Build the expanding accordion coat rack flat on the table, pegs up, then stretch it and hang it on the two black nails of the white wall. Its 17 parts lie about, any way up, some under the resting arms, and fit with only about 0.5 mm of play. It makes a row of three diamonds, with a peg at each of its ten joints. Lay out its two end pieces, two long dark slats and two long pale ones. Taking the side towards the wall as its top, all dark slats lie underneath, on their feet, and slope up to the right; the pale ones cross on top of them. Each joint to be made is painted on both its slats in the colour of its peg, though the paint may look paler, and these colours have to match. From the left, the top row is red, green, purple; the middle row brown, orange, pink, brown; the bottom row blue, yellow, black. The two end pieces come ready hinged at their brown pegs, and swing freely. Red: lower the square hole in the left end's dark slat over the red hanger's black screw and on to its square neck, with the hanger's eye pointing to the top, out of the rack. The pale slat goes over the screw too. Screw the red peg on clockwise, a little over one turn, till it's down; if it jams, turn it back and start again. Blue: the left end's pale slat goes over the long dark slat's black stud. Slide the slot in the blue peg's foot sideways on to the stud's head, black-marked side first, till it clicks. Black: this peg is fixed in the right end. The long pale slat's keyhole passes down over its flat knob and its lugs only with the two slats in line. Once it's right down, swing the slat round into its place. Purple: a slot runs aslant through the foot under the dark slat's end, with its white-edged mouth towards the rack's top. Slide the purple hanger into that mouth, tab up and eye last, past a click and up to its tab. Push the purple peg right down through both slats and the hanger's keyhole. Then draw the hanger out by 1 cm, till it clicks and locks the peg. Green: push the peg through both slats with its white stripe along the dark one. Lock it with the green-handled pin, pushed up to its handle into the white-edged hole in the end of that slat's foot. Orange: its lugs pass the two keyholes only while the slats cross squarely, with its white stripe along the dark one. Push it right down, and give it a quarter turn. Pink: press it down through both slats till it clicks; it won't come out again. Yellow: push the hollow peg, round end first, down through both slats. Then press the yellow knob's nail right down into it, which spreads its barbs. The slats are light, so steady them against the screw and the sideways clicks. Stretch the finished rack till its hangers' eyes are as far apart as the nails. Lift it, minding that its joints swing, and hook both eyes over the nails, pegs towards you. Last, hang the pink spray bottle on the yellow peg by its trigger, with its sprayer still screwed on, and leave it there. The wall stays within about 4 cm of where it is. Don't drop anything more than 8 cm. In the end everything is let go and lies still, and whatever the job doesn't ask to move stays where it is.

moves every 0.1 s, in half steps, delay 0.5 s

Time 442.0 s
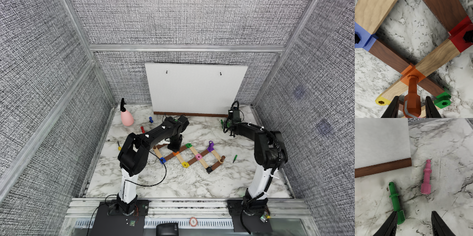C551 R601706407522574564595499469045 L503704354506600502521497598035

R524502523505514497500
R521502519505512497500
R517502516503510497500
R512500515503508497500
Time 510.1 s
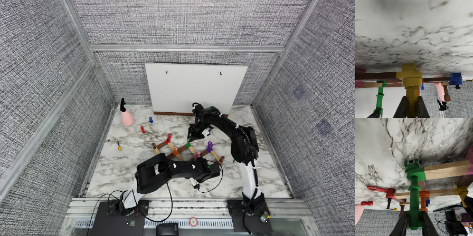C551 R523699364449583480534498406019 L516708335464573558412495452014

R495496505
R495496505
R495496505
R495496505
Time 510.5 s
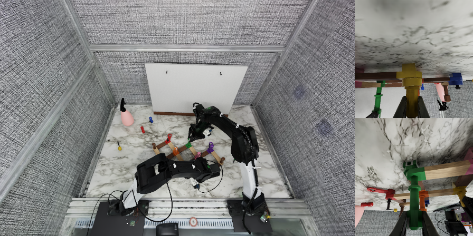C551 R524699364449584479533497406019 L516708335464573558412495452014

R495496505
R495496505
R495496505
R495496505
R495498505
R495498505
R495498505
R495498505
R493498506
R493500506
R491500506
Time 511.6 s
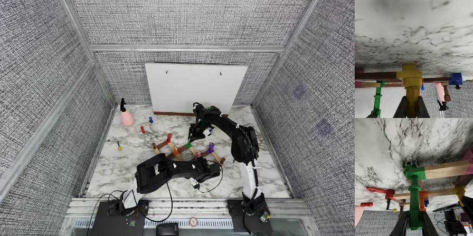C551 R524699364449584479534497406019 L516708335464573558412495452014

R491502506
R491502504
R493504504
R493506504
R495506503
R495506503
R495506503
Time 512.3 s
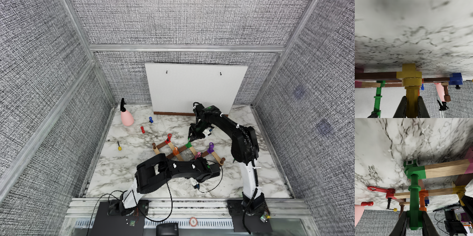C551 R524698364449584479534497406019 L516708335464573558412495452014

R495506503
R495506505
R497506505
R497506505
R497508503
R497508503
R499508502
R500506502
R500506502
R500506502
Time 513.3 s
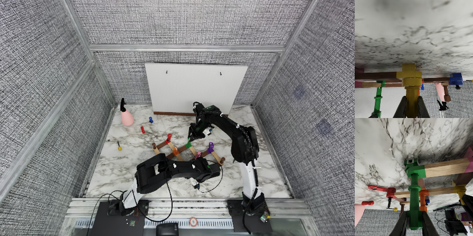C551 R523698365449583479534497406019 L516708335464573558412495452014

R500504502
hold
hold
hold
R500502502
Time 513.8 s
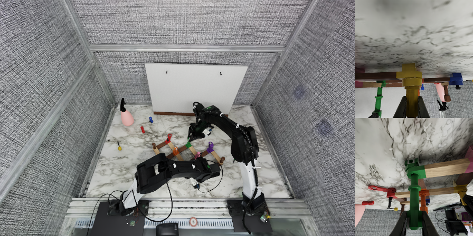C551 R523698365449583479533497406019 L516708335464573558412495452014

R499502502
R499504502
R499506504
R499506504
R499508504
R499506502
R500504502
hold
